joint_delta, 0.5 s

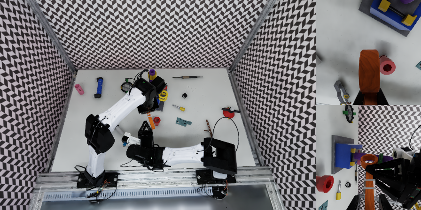R joints 80 103 58 8 74 -58, 231 54 173, 98 4 -17, 17 8 98, 26. L joints -42 117 115 -83 -6 -58, 315 45 165, 12 2 -99, 27 -96 1, 15. Camera -92 19 943, 49 -3 -87, -3 -100 2

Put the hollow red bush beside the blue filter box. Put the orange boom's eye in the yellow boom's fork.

R500500500500500500501 L529381572528508478485
